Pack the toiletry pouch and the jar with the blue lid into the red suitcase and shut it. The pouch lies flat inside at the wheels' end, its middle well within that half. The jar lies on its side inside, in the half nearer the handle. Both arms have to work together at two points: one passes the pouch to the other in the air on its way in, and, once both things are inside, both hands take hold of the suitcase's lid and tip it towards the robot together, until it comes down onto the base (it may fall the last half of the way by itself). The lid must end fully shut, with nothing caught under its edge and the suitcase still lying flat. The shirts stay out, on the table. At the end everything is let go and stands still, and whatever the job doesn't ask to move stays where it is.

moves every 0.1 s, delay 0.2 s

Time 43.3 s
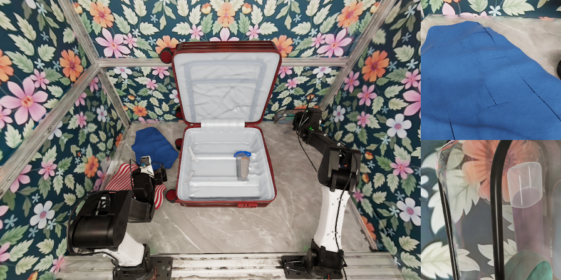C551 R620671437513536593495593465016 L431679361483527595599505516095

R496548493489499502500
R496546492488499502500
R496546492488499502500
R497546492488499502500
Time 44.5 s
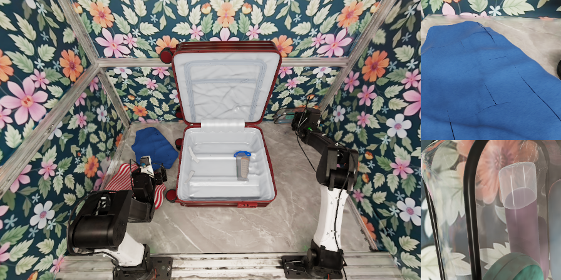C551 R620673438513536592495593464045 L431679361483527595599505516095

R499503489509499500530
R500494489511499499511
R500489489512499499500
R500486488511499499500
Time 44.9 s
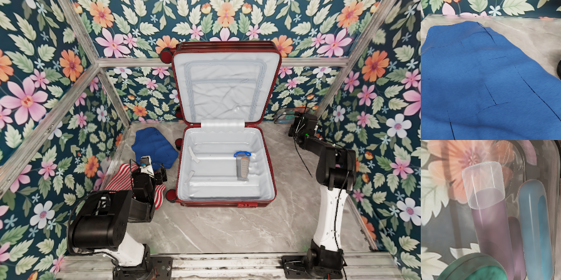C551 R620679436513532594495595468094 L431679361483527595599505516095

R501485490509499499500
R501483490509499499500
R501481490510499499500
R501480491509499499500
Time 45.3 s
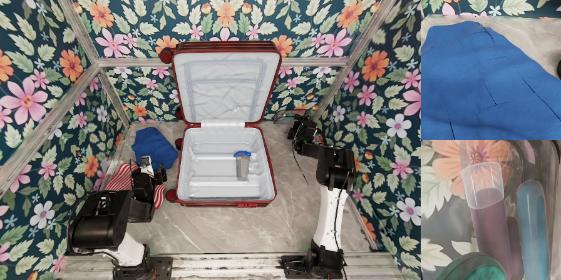C551 R619681434513524596496597476094 L431679361483527595599505516095

R501478494508499499500
R502476497506499500500
R502476498506499500500
R502476498506499500500
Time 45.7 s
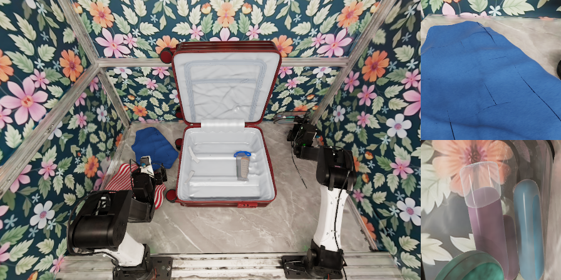C551 R619682432513521597497598479094 L431679361483527595599505516095

R501476498506499500500
R500476498505499500500
R501476500505499499500
R501477501505499499500
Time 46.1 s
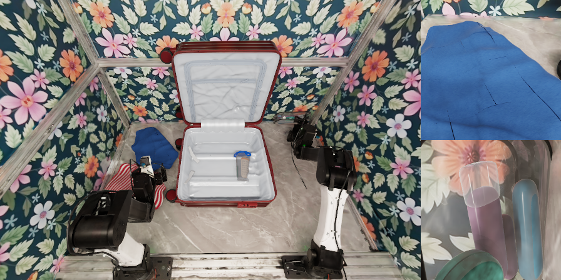C551 R619682431513521597497598479094 L431679361483527595599505516095

R502482501505499499500
R502483502505500499500
R503484502505500499500
R503485502505500499500
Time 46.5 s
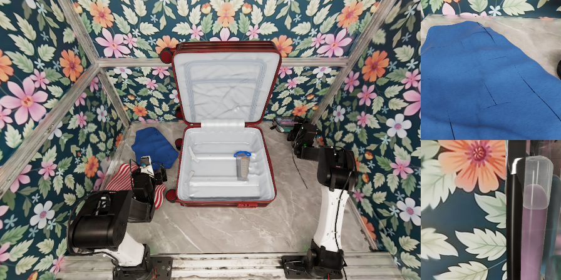C551 R618680431512521597497598480094 L431679361483527595599505516095

R503487502504500499500
R502491501
R501495501
R500497501
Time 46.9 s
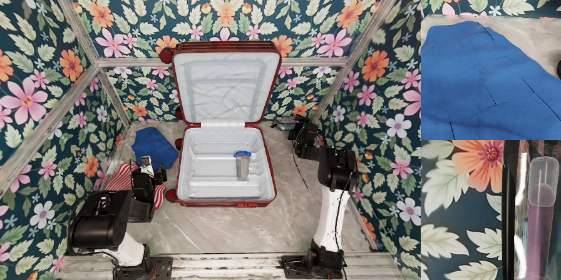C551 R619678431512518598497598482094 L431679361483527595599505516095

R500498501
R500498501
hold
hold
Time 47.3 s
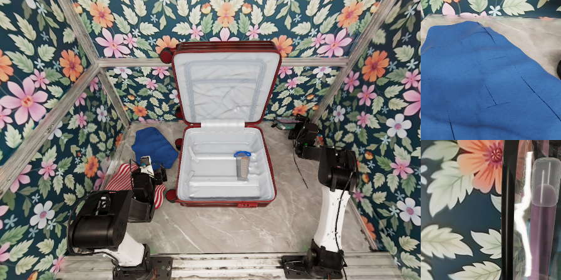C551 R619677431512517598497599483094 L431679361483527595599505516095

R500502503495500501494
R500506505490500501494
R501510507485500502483
R500514506483500502486
R499516504484500502493
R499521501484500502488
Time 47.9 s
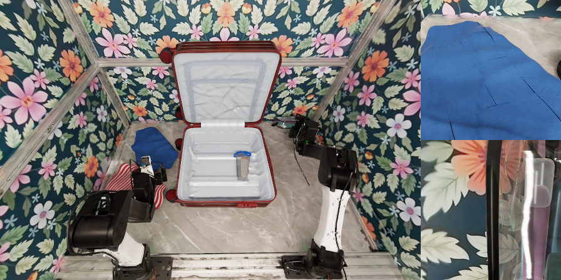C551 R619677433512523597496597477079 L431679361483527595599505516095

R498524499484500502488
R498525498485500502493
R498527497485500502491
R497530496486500502491
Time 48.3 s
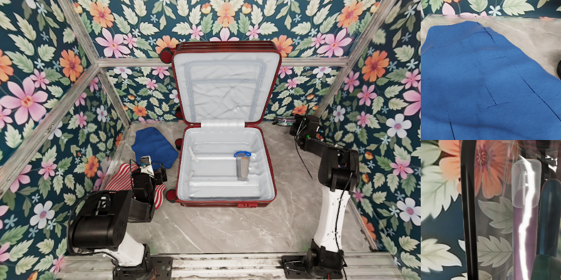C551 R619677434511532594495595468065 L431679361483527595599505516095

R497529496488500501460
R497528496490500501460
R498525497491500501475
R498524498492500501478
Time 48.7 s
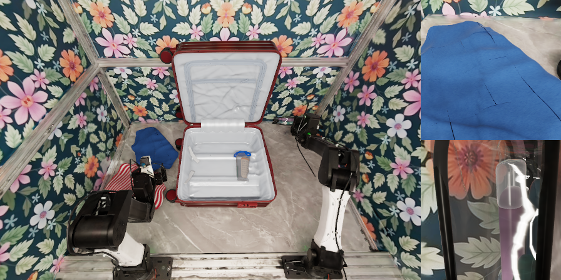C551 R619678434511538592494592462040 L431679361483527595599505516095

R497524498492500501478
R497525497493500501478
R498525497493500501490
R498524497494501501490
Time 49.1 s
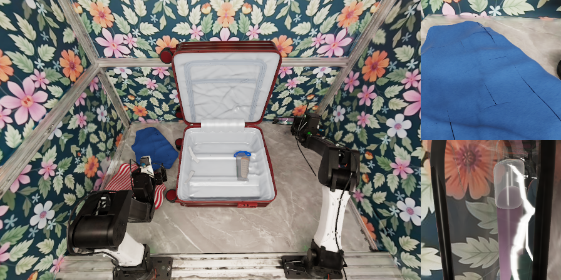C551 R619678434511539591495592461038 L431679361483527595599505516095

R499524497494501501490
R499523497494501501490
R501523496494501501490
R501522495494501501490
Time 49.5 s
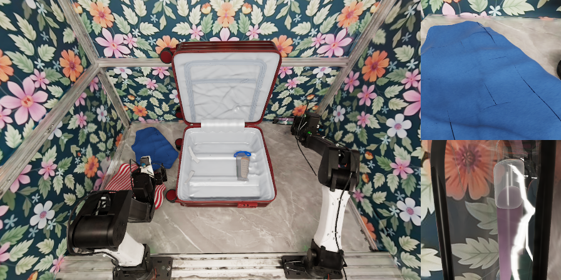C551 R619678434511540591495592461038 L431679361483527595599505516095

R500521495495501501490
R500521495495501501490
R500520495495501501490
R501519494495501501490
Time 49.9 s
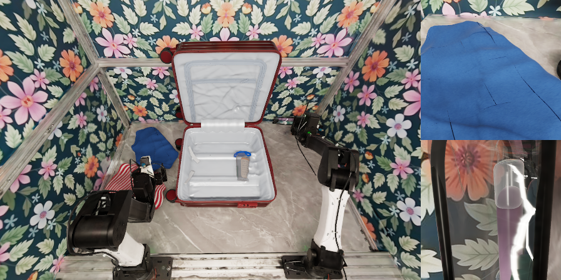C551 R620679435511540591495592461038 L431679361483527595599505516095

R500518494494501501490
R500518494494501501490
R501517497494501501521
R502516500493501501521
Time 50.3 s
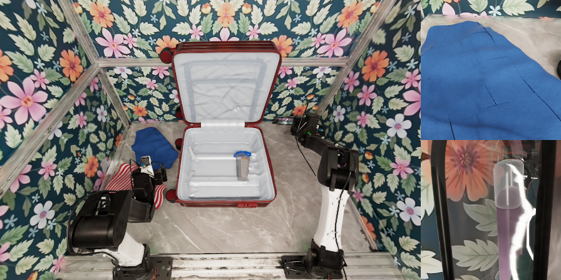C551 R620679435511539591495592461038 L431679361483527595599505516095

R502515500493501501517
R501488506
R501460511509499499500
R500460512510499499500
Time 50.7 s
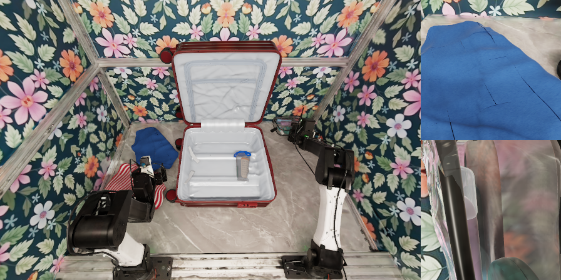C551 R620694432512553584492585448057 L431679361483527595599505516095

R500460512510499499500
R500459512510499499500
R501460512511499499500
R500461512511499499460
